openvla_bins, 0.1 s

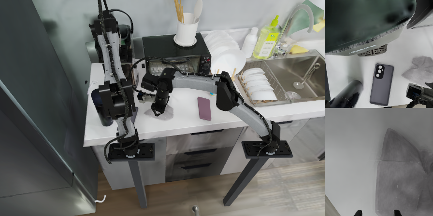R -22 20 1082, -17 60 78, 29 -73 62, 32. L -189 -198 931, -1 24 97, 100 -1 1, 93. Camera 902, 0 -64 -77

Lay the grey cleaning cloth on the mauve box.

127 130 131 128 128 128 89 128 128 128 128 128 128 255
